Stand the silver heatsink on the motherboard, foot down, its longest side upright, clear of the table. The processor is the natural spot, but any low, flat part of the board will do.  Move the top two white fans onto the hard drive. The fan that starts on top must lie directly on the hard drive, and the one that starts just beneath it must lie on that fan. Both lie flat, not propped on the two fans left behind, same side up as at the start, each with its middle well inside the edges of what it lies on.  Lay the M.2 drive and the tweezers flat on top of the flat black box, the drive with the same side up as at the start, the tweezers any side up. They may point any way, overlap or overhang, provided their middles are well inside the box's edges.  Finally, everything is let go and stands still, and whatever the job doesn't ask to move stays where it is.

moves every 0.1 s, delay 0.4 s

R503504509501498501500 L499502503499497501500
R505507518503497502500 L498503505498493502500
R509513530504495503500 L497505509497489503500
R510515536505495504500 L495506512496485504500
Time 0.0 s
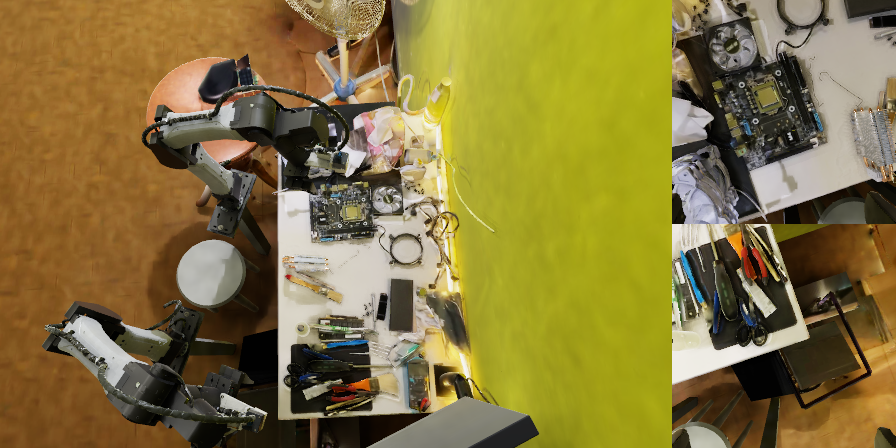C573 R451745227547588488473501404093 L492746354544589487473499404093

R510515536505495504500 L494506513496483505500
R511513535505496504493 L493506513496482505500
R512514535504497504493 L492507513496481505500
R514517537504497505500 L491508514496481506500
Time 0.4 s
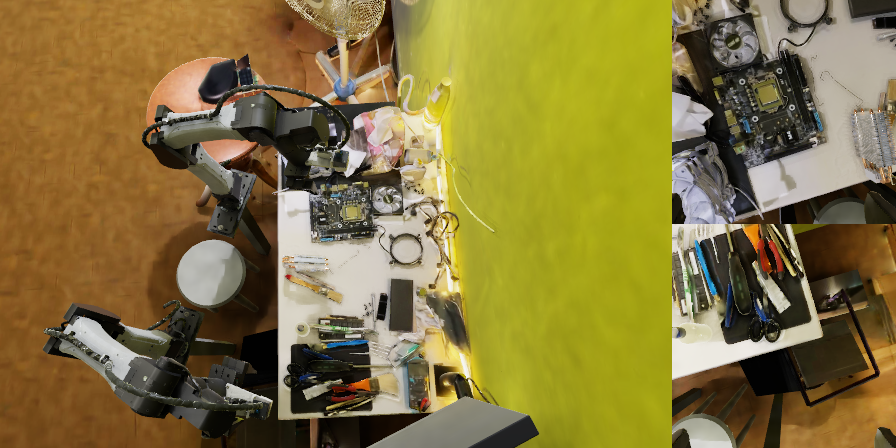C573 R453748233544589493479503402093 L492747355543590487477497403093

R510513525503499504500 L491506511497485505500
R511512524503500503500 L491505511497485504500
R511513528502499504500 L491506512496484505500
R513516537502497505500 L490507514496482505500
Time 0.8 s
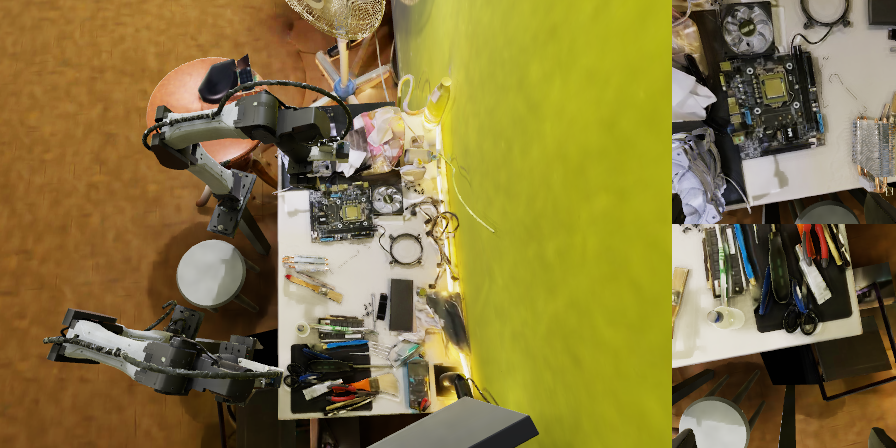C573 R456752246540592501488507401087 L491749359541591490492493401093

R511513526502499504500 L491504511497485504500
R511513525502500504494 L490505510497485504500
R511513528501500504494 L489505511497484504500
R513516537501498505500 L488507514497482505500
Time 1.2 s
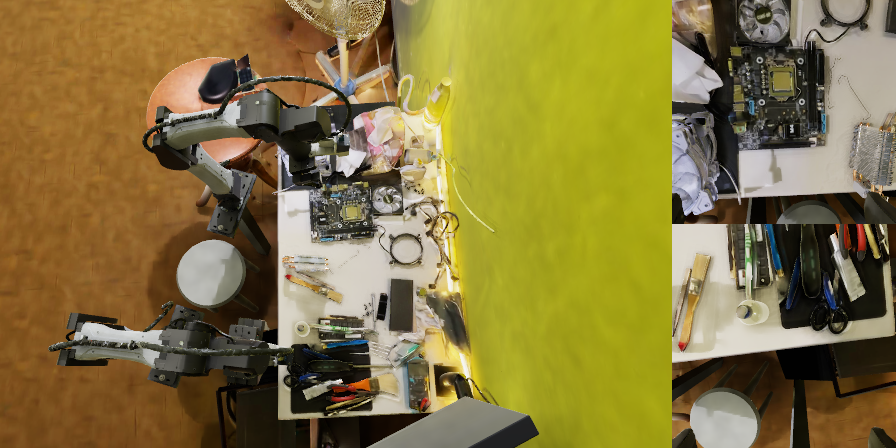C573 R459756256535594506493509401087 L490751362539592493506489401093

R511512527501500503500 L489505511498485504500
R512510525500502503500 L489504510498485504500
R512509528500502502500 L489504511497484504500
R514512537499500503500 L488505514497481505500
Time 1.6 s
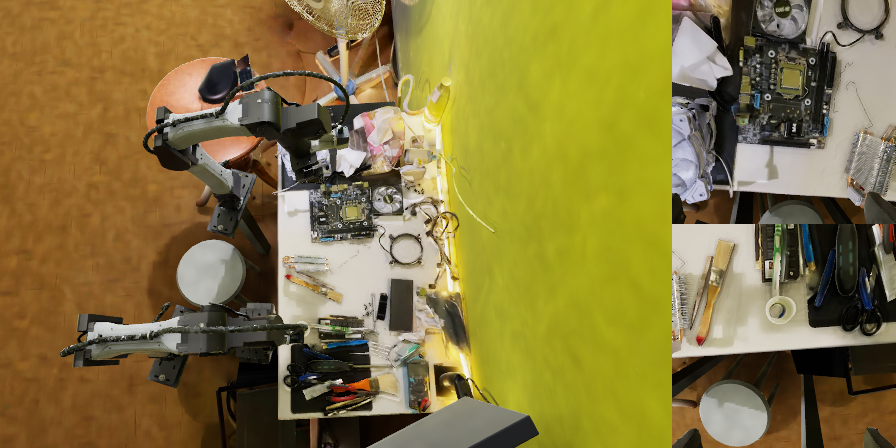C573 R462761266529595509497510401082 L489753365537593495520487403093

R512508527 L489504511498485504500
R513507526499502502493 L489505510498485504500
R514506528499503502493 L489507511498484505500
R516510537499502503500 L488507514497481505500
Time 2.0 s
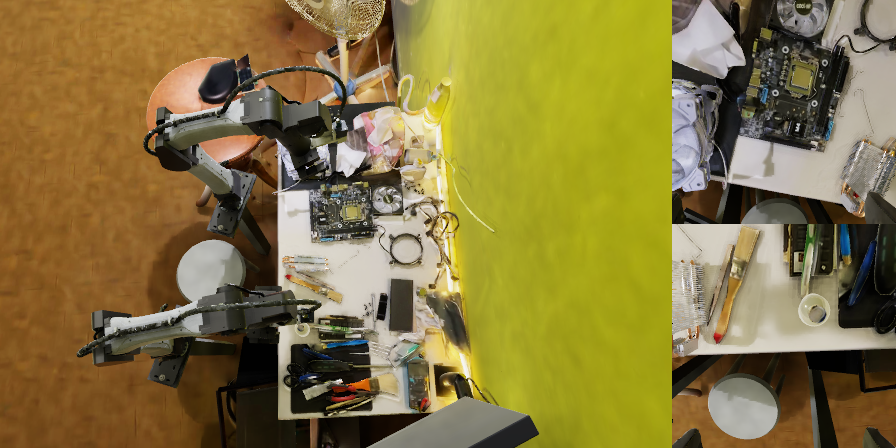C573 R465766274524597510498511401082 L489754367535594497531485406093

R510509527499502503500 L489505511498485504500
R509510525498504503500 L489506510498485504495
R511508527498504502500 L489506511498484505495
R513511536497504503500 L488507513498481505500
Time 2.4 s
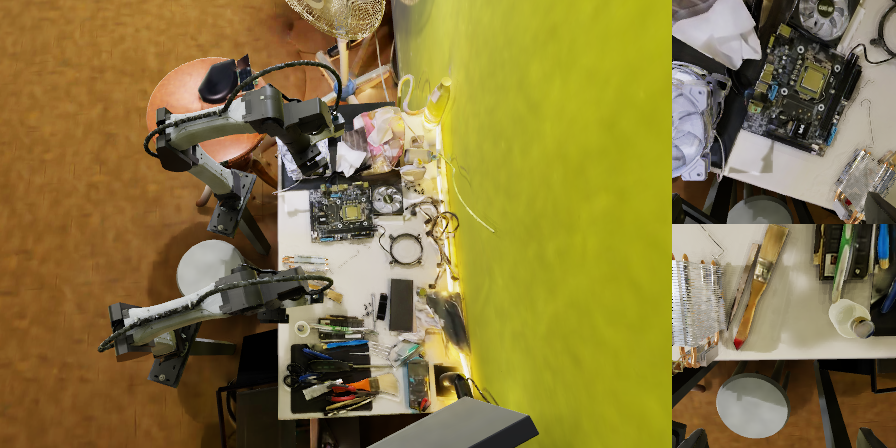C573 R468770284519598510500510400075 L487755370533594499544484412093

R508510527497503503500 L489505511499485505500
R506511525496504504494 L489507510498484505500
R506510525496505504494 L489508512498482505500
R509511531496505503500 L488509513498481506500
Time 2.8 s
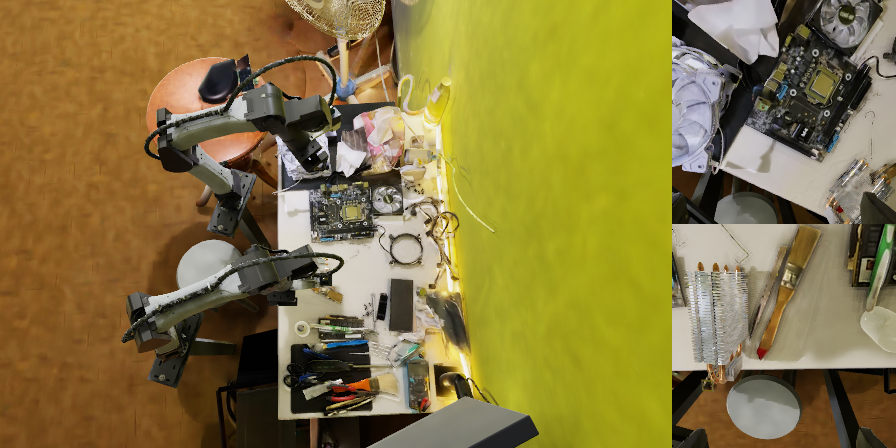C573 R472774295516598509499509400075 L486757373531595501556483419089

R506514530495505504500 L488510516498478506500
R504513524495505505500 L487511517497475507500
R501507512495505503500 L486514519497472507500
R498503502496504502500 L486514519497471508500
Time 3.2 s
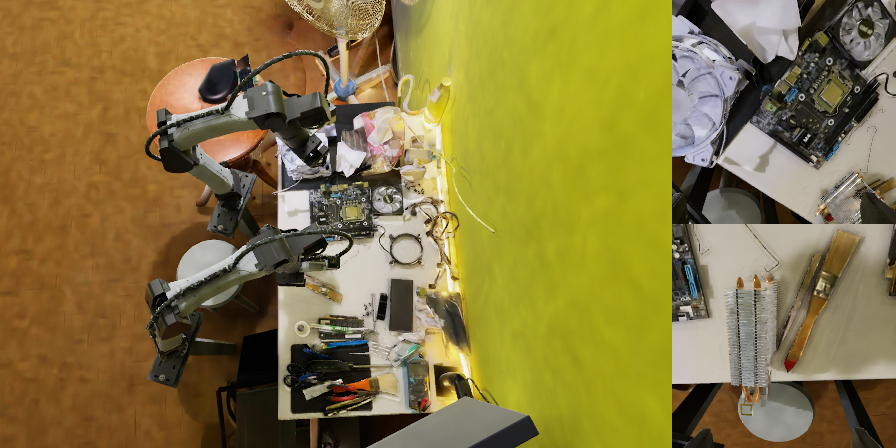C573 R476778305513599507498507400070 L485758376529596503567482428089

R495500496496503502500 L486514519497470507500
R496499496497502501500 L487513519497470507500
R498499497497501501500 L486513519497470507500
R498499498 L486513519498470507500
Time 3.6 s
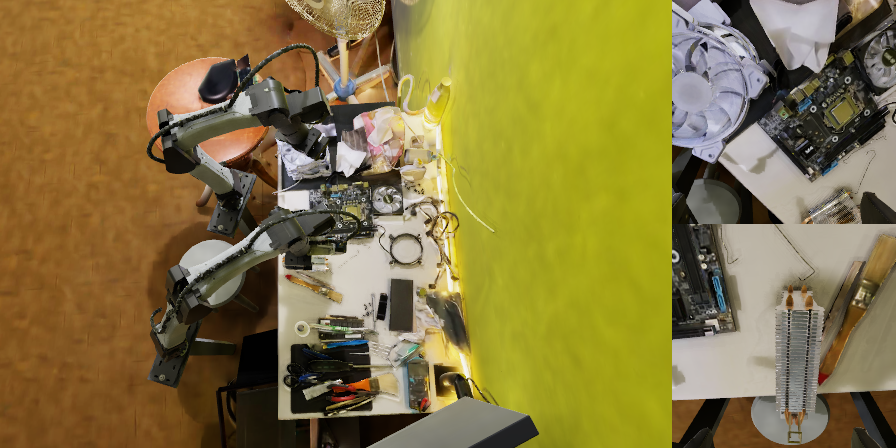C573 R479782316510599505495505400070 L482761381524597506583483447089

R498499498 L485513519498470507500
R498501499 L485513518498469507500
R498503500 L486512518498470507500
R500502500 L486512517499472507500
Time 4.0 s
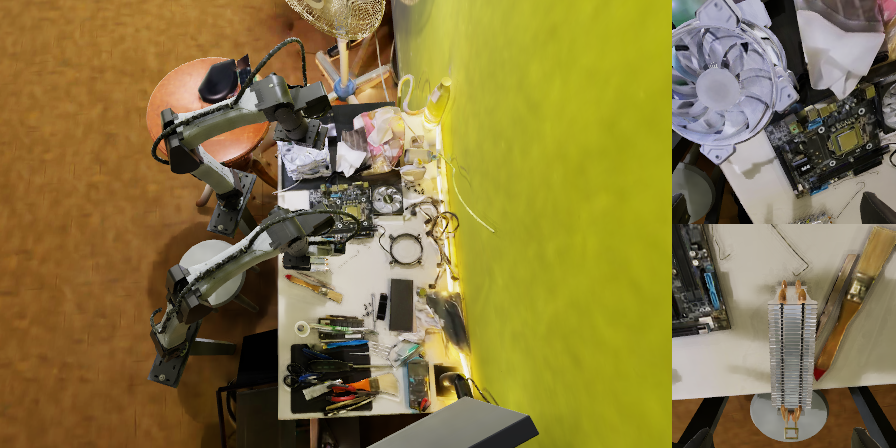C573 R479782315509600503494504400070 L481764386519598508594484469089

L487510513499478507500
L488508511500481506495
L489507510500483505495
L488507510500483506500
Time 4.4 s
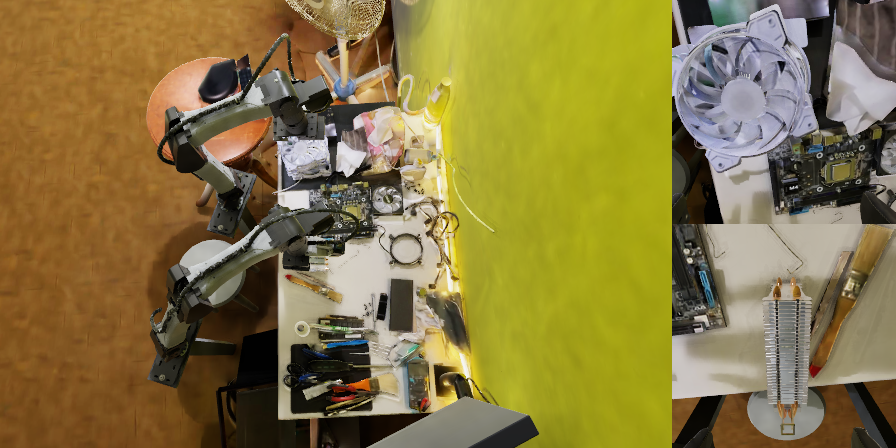C573 R478782315509600501493502400070 L478767391513599510599488497089

L488507509500484506500
L488507509499485506500
L488507509499485506500
L489506506499489506500
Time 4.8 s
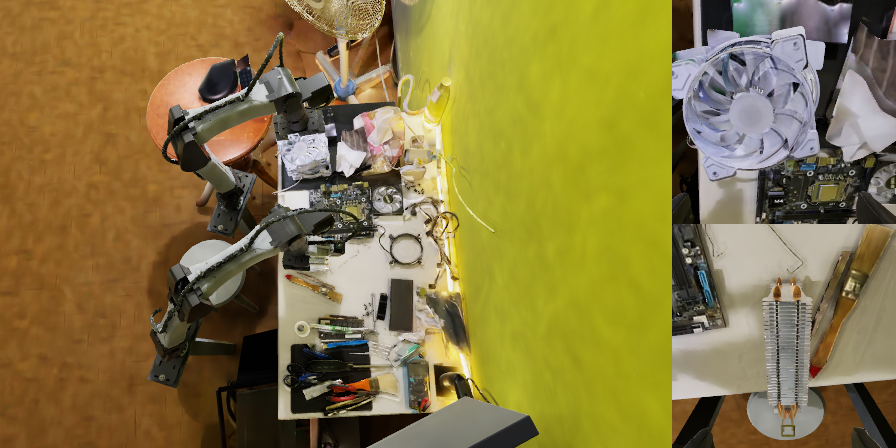C573 R478782315509600501493501400070 L477770395509599511598489517085

L490504503500493506500
L491503501500495505500
L491502501500496505500
L491502501500497505500
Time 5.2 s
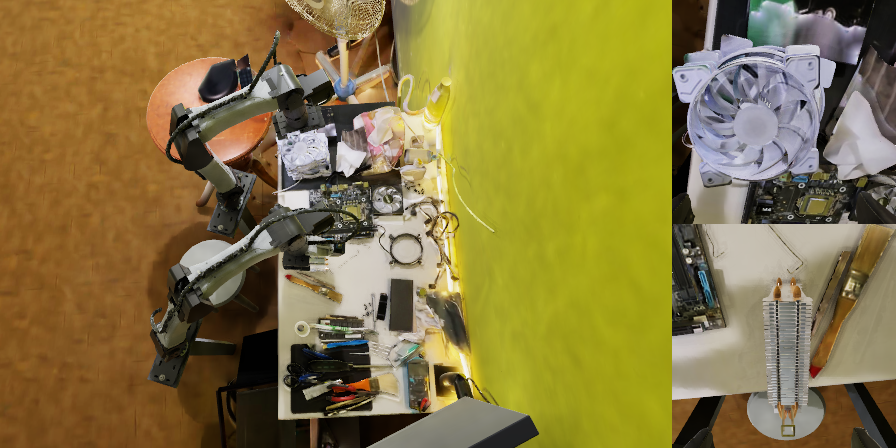C573 R478782315509600501493501400070 L476771398506599511595491528085

L491502501500497505500
L491502500500498504500
L492501500500498503500
L494501499
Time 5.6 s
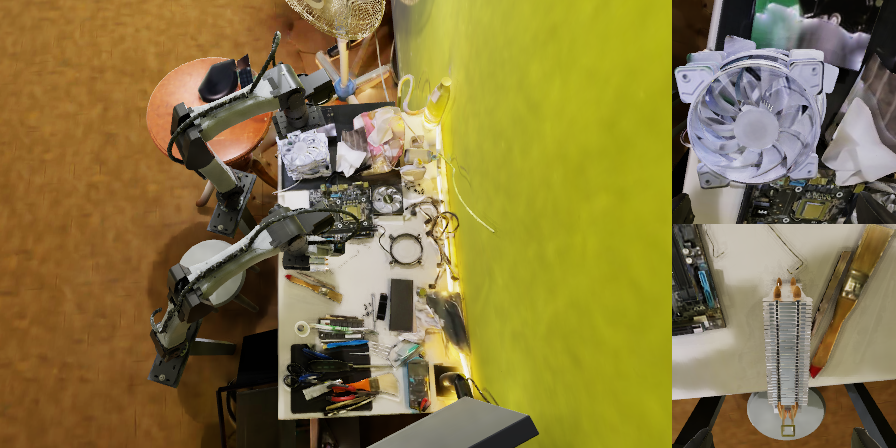C573 R478782315509600501493501400070 L476772398505599511594492533085

L496500499
L498500499
hold
hold
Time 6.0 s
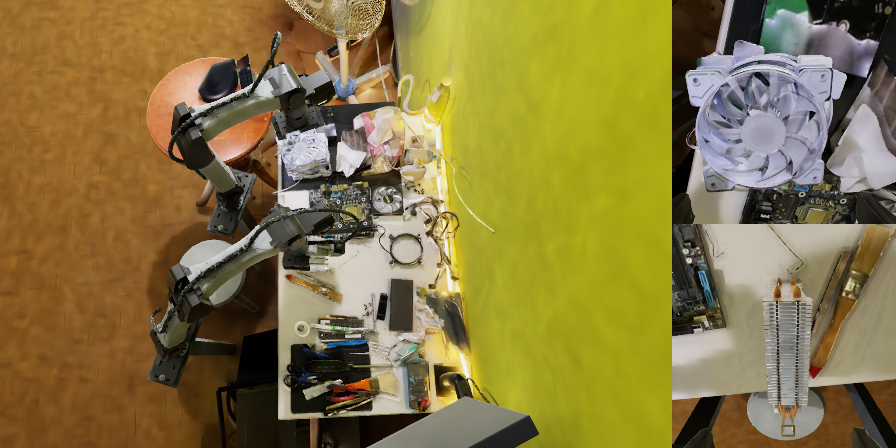C573 R478782315509600501493501400070 L474772399502599512594494535085

hold
hold
hold
R502508499501500503500 L497503508497500500500
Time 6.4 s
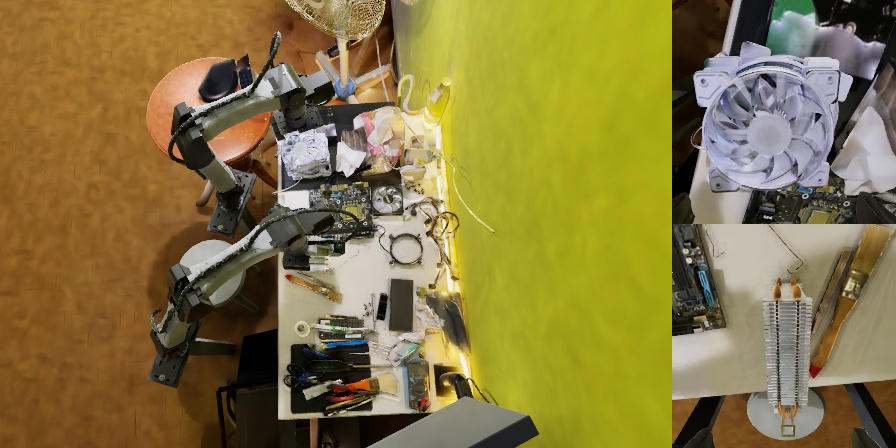C573 R478782315509600501493501400070 L474772398500599512594496535085

R504517498501500505500 L494507516494500501500
R504527498501499508500 L491513526489500500500
R505534497501499510500 L493519529485502499500
R503534498502498510500 L495519528484504497500
R500532499502498509500 L499520528485507493500
R498530500501498508500 L501519530486508489500
R496528501501498507500 L503518530488508488500
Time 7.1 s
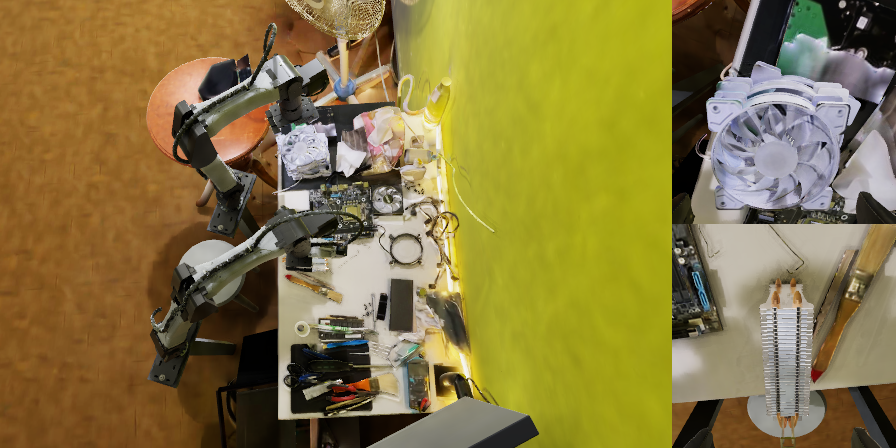C573 R479786314505600501493502400070 L469775405498600506591500541085

R496533501500498507500 L507525522492507489500
R496537500500499508500 L511533514495508490500
R497530499500499507500 L513526506498507491500
R497529499500499507500 L512530503499505493500
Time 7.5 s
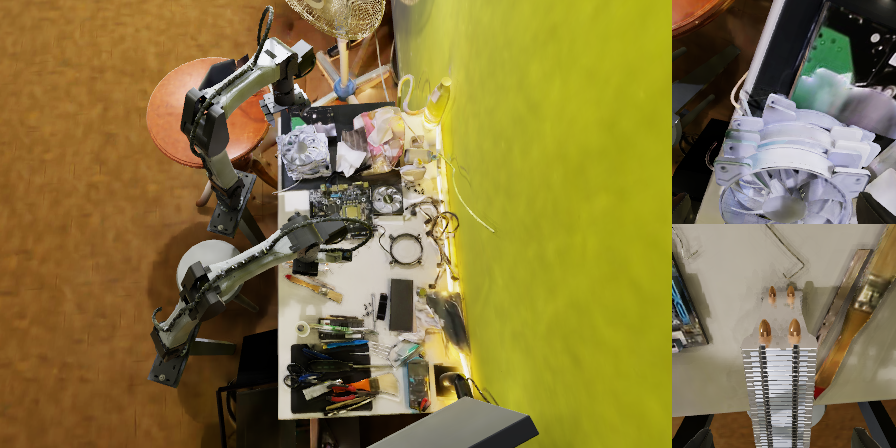C573 R481794314498600502493502400070 L463783415499599490590506543085

R497527499501499506500 L512533503500503494500
R495521499501499506500 L512529497500503495500
R495517498500499505500 L515520494500502495500
R495511498500499504500 L518510491501503495500
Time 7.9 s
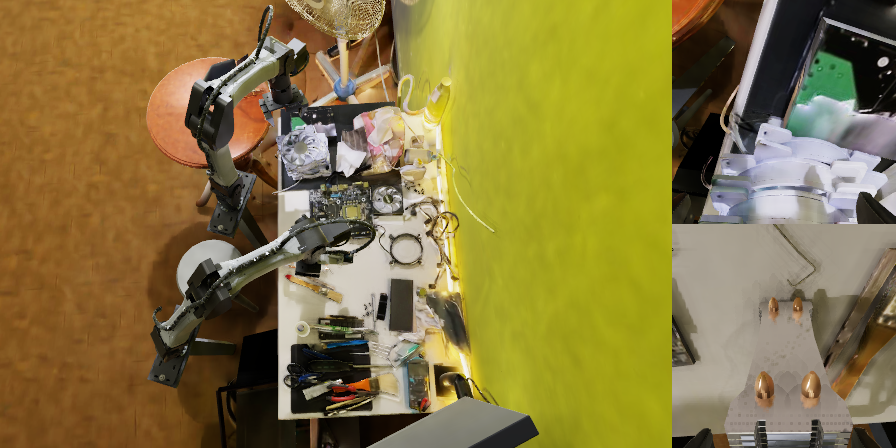C573 R481803314493600502493501400070 L463791419503599484592504539085

R495507498500499503500 L519504487501504495500
R495507498500499503500 L518501485501505496500
R495507498500499503500 L518497486501506496500
R495506498500499503500 L514496490501505496500
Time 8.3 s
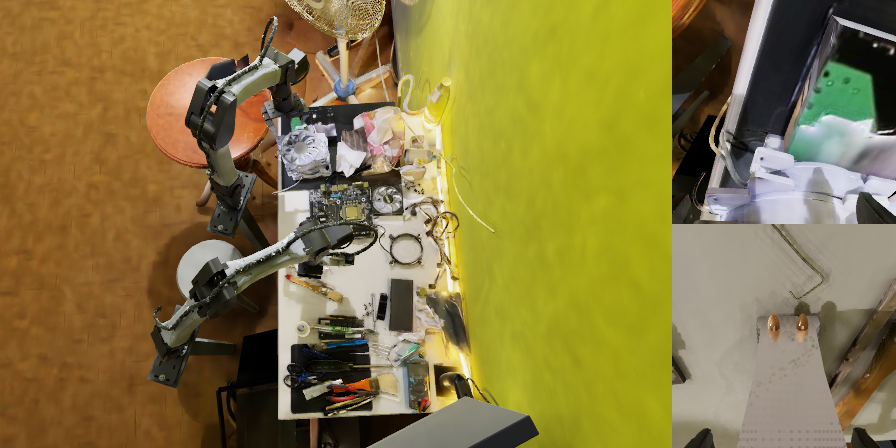C573 R481807314490600502493502400070 L463799417503598483593503538085

R497504498 L510496493500503496500
R498503499 L506497496499501496500
R499502499 L506497497499501497500
L506487498500501496500
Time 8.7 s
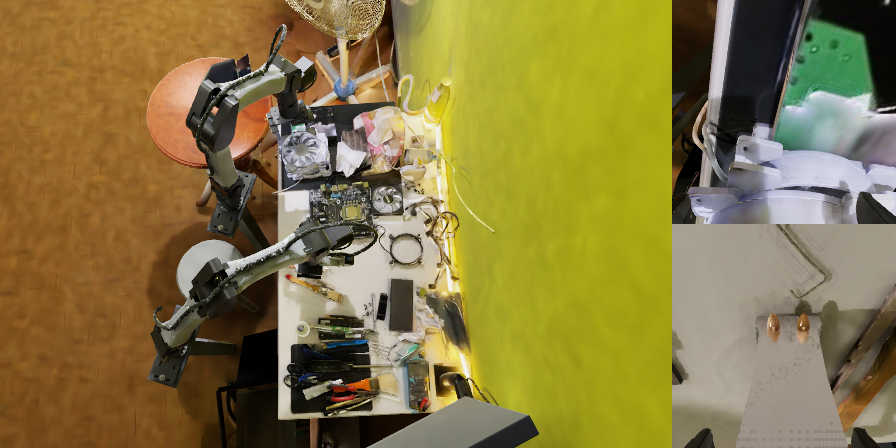C573 R481808314490599503494502400070 L467801414503599484594503533085

L505477499500501496500
L504463502501500496500
L504452504501500495500
L502452504501500496500
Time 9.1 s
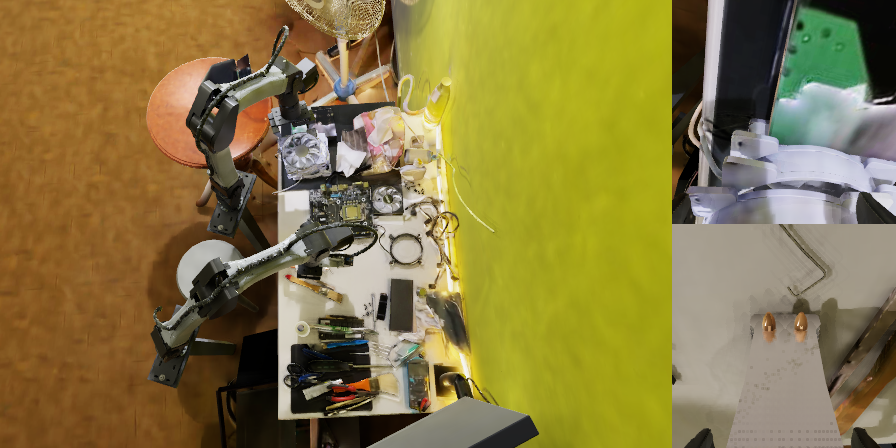C573 R480809314488599503494502400070 L468801413503599484595502531085

L500454495502500499500
L499456487503499502500
L503465473507499505500
L507472464512498508500
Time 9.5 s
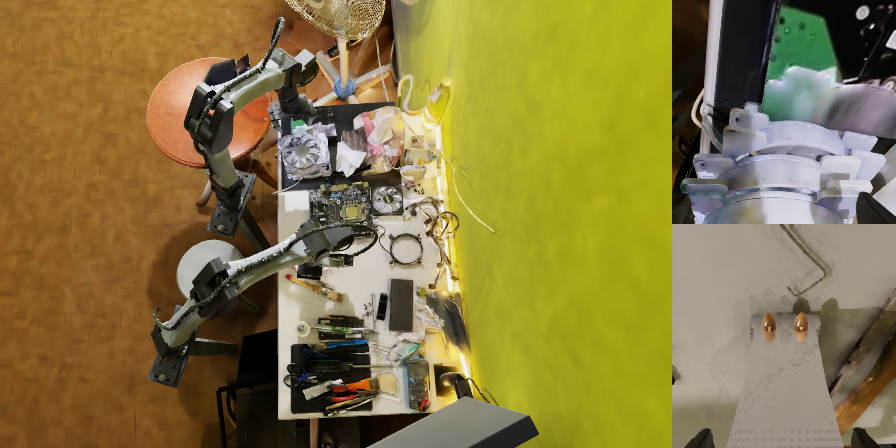C573 R480809314488599503494502400070 L469791414506599486595498532085

L505483467512497508500
L504488469514495507500
L502492471515493506500
L503493472515494505500
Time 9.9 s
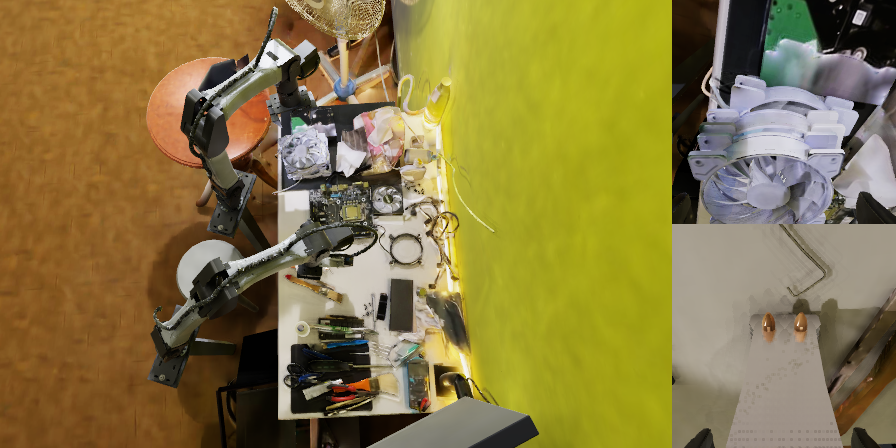C573 R480809314488599503494502400070 L471780410506599491595497530085

L504492475515494502500
L503493482514494500500
L502494486513494500500
L502494489512495499500
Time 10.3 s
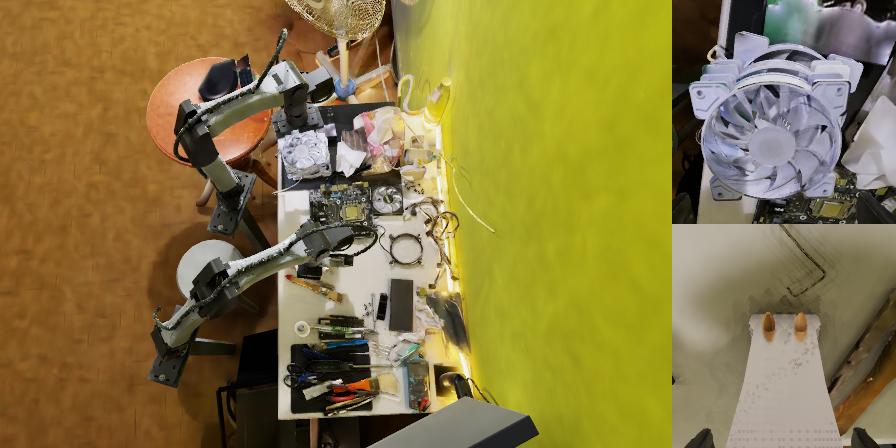C573 R480809314488599503494502400070 L474775397500600504596499528085

L502495492510495499500
L501496494508496499500
L500496496507497499500
L500497496506498499500
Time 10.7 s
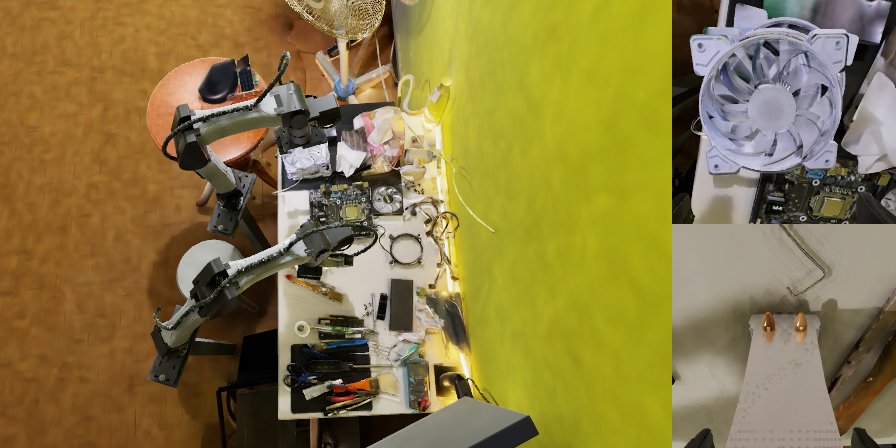C573 R480809314488599503494502400070 L477773388500599516596496529085

L500496495506498499500
L501496495506499499500
L500497496505499499500
L499497499504499499500
